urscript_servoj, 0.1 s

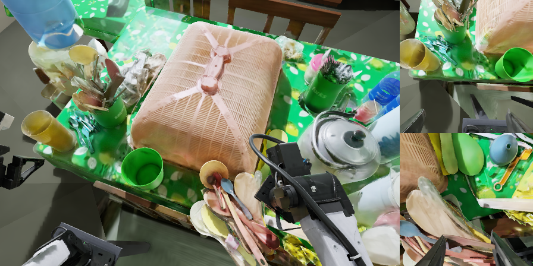R joints 28 100 93 -77 7 45, 315 -166 178, 16 -5 -99, -30 -95 0, 51. L joints 53 66 90 -93 27 49, 178 423 314, 56 -1 -83, 0 -100 1, 92. Camera 153 -18 768, 43 16 -89, 34 -94 0
servoj([0.4873, 1.7532, 1.6298, -1.3360, 0.1277, 0.7876]) # right
rq_move(112) # right
servoj([0.9337, 1.1596, 1.5772, -1.6197, 0.4796, 0.8495]) # left
rq_move(0) # left

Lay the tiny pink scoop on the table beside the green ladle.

servoj([0.3553, 1.7356, 1.6361, -1.3157, 0.0625, 0.4707]) # right
rq_move(116) # right
